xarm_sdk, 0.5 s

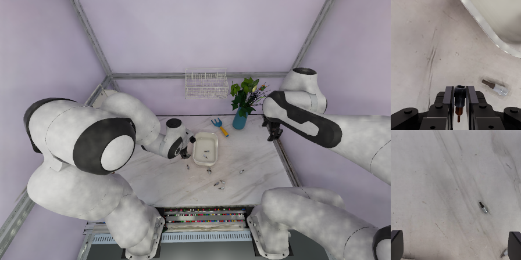R 335 -308 319, 1 0 -100, -100 1 -1, 85. L 338 124 84, 5 -6 -100, -69 -72 1, 11. Camera -117 53 893, 63 -1 -77, -1 -100 0
right.set_servo_cartesian([334.8, -307.6, 318.8, -179.6, -0.2, -90.5])
right.set_gripper_position(850)
left.set_servo_cartesian([338.3, 124.4, 84.4, 179.4, -4.6, -43.8])
left.set_gripper_position(107)

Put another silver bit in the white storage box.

left.set_servo_cartesian([429.4, 14.9, 142.6, 180.2, -0.9, -64.6])
left.set_gripper_position(0)
